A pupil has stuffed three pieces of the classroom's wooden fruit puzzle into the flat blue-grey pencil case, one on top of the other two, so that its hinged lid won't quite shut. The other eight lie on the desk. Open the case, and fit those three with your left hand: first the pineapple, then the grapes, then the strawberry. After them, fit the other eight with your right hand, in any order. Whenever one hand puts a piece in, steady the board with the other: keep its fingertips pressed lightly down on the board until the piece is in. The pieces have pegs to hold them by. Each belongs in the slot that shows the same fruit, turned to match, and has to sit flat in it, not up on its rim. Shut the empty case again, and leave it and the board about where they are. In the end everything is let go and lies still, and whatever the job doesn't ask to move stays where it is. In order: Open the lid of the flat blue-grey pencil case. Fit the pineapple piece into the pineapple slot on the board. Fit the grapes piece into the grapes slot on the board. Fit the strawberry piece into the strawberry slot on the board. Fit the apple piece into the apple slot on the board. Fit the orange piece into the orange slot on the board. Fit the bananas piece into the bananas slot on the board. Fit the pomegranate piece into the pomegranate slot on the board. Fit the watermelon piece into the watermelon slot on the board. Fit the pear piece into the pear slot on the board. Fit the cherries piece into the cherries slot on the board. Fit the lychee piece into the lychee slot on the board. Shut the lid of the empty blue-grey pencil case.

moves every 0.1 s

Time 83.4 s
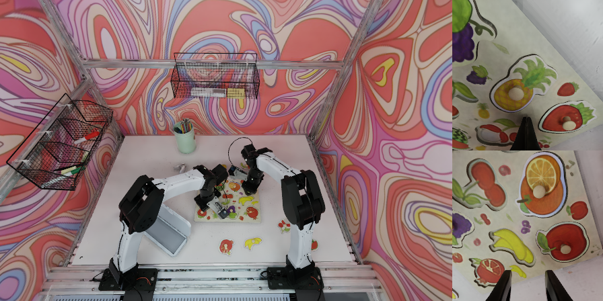C551 R533718361486599498555509583035 L485729351496600498422496438000

R544485442503542498500 L499504498
R527485436504542498500 L499504498
R514487431504542497500 L499504498
R497491433504543497500 L499504498
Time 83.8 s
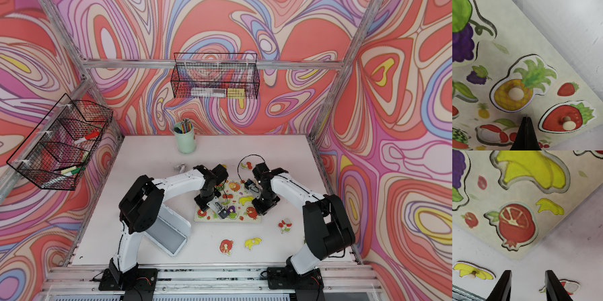C551 R543718336491600499583508556035 L485729351496600498422496438000

R484494435503544498500 L499504498
R477499444503546499500 L499504498
R474503452503548499500 L499504498
R480512467504541499500 L499504498
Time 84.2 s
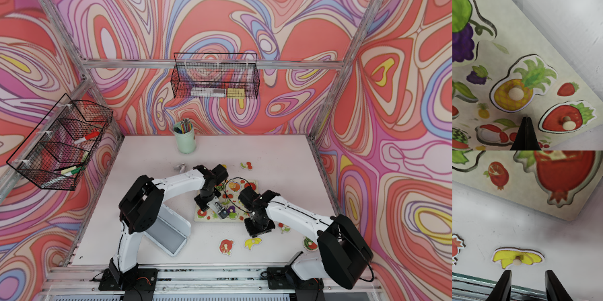C551 R535721315495600499597505524035 L485729351496600498422496438000

R487519481505534499500 L499504498
R496516495505524500500 L499504499
R500511503505515500500 L499504498
R499503507506508501500 L499504499
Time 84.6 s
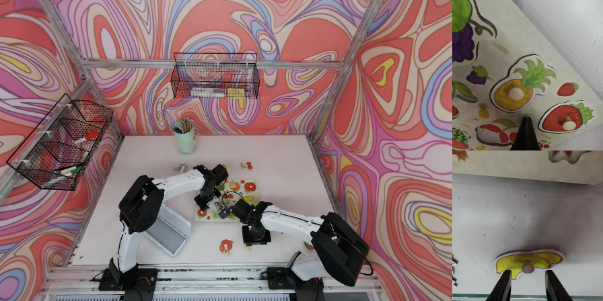C551 R534728310498600499600502502035 L485729351496600498422496438000

R498498507506504501500 L499504498
R499495507506502501500 L499504498
R500495506506501501500 L499504498
R501494506505500501500 L499504498
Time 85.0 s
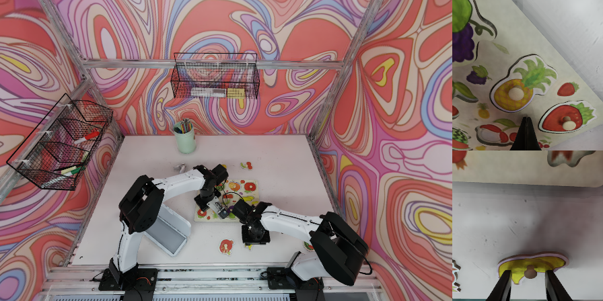C551 R534728310497600500600503499036 L485729351496600498422496438000

R501494505505500500500 L499504498
R500494505505500501500 L499504498
R500495504504500501500 L499504498
R500497502 L499504498
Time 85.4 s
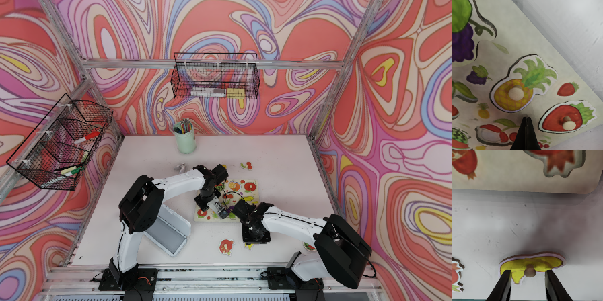C551 R534727312496600504600504499036 L485729351496600498422496438000

L499504498
L499504498
L499504498
L499504498
L499504498
R500500500499500500494 L499504498
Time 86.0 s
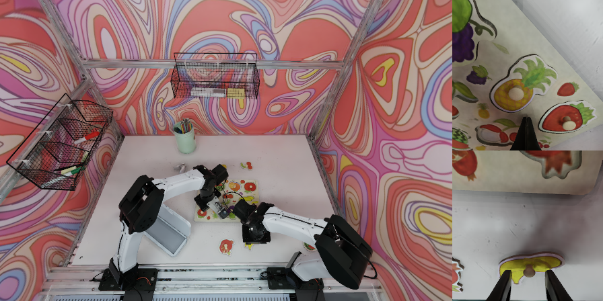C551 R534727312497600505600503499035 L485729351496600498422496438000

R500500500500500500494 L499504499
R500502499499499499491 L499504498
R501503499498500498495 L499504498
R503507497496500496492 L499504498
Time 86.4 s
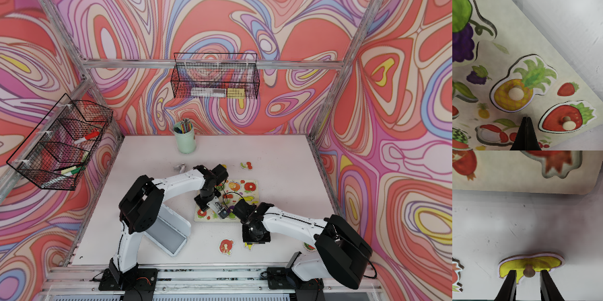C551 R534727311497600504600503499024 L485729351496600498422496438000

R505511495494500494494 L499504498
R504509496495500495494 L499504498
R502505497497500497500 L499504498
R502502498499500499481 L499504498
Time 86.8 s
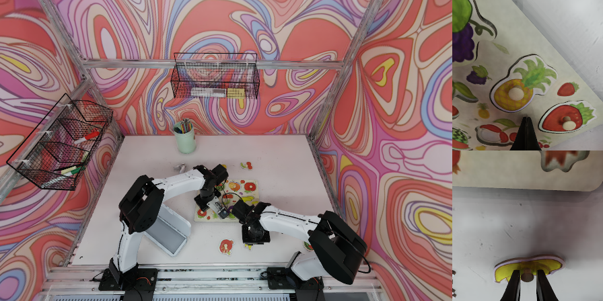C551 R534729311500600502600500499015 L485729351496600498422496438000

R501501499500500499482 L499504498
R506490496499500498489 L499504498
R509479494499500498489 L499504499
R509469504500500499489 L499504498
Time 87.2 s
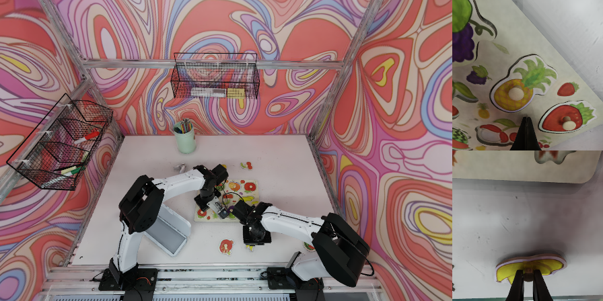C551 R535726310500600501600500499012 L485729351496600498422496438000

R506462518502501501490 L499504498
R509472539 L499504498
R516484551 L499504499
R518494561499498498490 L499504498
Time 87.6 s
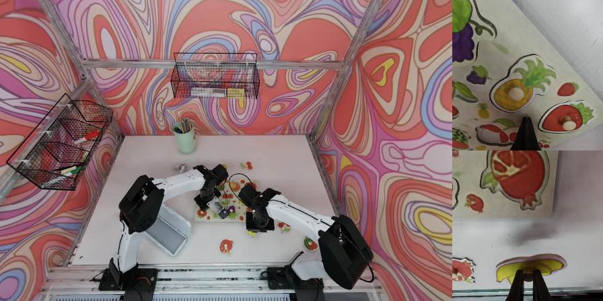C551 R538718322498600504600502493012 L485729351496600498422496438000

R513499566498496497490 L499504498
R498497571499494499490 L499504498
R487496572499494500490 L499504498
R476498566501495501490 L499504498
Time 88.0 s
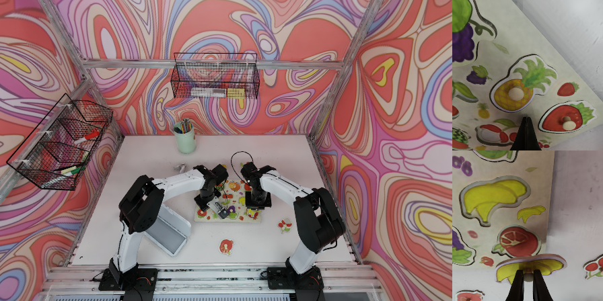C551 R537718344500600503600500495012 L485729351496600498422496438000

R470500558501497501490 L499504498
R475509541 L499504498
R481516529 L499504498
R490519512 L499504499
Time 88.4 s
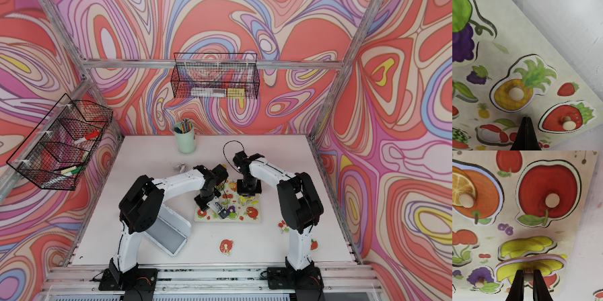C551 R530721358499600503600501496012 L485729351496600498422496438000

R494517505 L499504498
R496510505 L499504498
R497507503 L499504498
R498507501 L499504498
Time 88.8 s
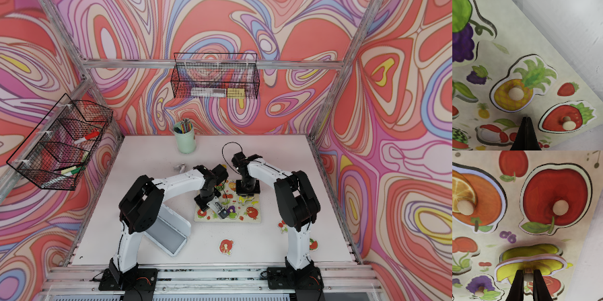C551 R530723359499600504600501496012 L485729351496600498422496438000

R499506500 L499504498
R499506500 L499504498
R499506500 L499504498
R499506500 L499504498
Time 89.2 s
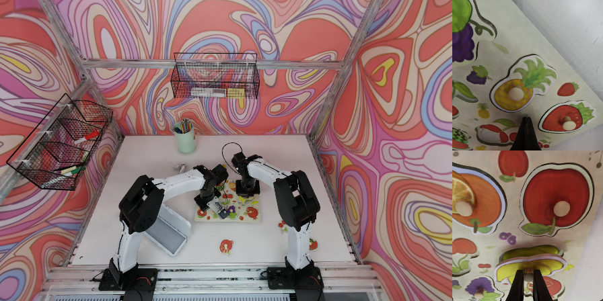C551 R530724359499600503600501496011 L485729351496600498422496438000

R499504500 L499504498
L499504498
L499504498
L499504498
L499504498
R500502501 L499504498
R502505503 L499504498
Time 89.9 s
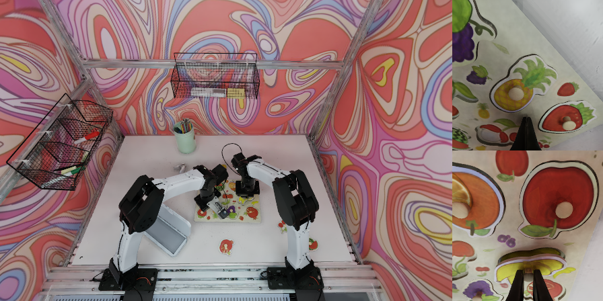C551 R529725359500600503600500496011 L485729351496600498422496438000

R502505502499500500490 L499504498
R502505501 L499504498
R503505500 L499504499
R503505501499500499490 L499504498
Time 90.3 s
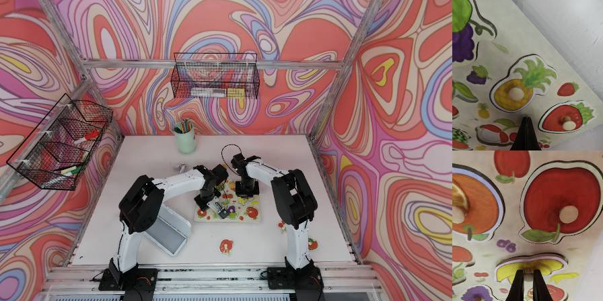C551 R529726359500600502600500496011 L485729351496600498422496438000

R503505500 L499504498
R504506499498500499490 L499504498
R504505499 L499504498
R504505499 L499504498
R504505499 L499504498
R504505500 L499504498
R504505500 L499504498
R503505500 L499504498
R502505499 L499504498
R502505499 L499504498
R502499500500500500490 L499504498
R502492502501500501490 L499504498
R501495500501499500514 L499504498
R500498500500499500500 L499504498
R503498500 L499504498
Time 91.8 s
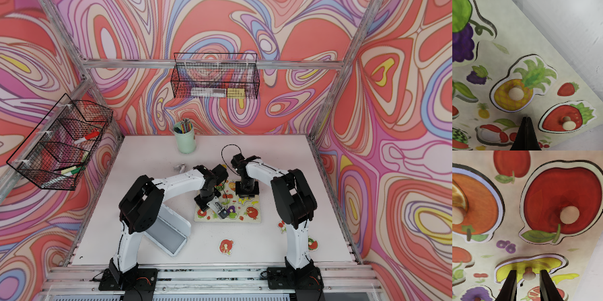C551 R529727359500600502600500496024 L485729351496600498422496438000

R506498501499500500489 L499504498
R507498501499500500488 L499504498
R507498500499500499493 L499504498
R503498500 L499504498
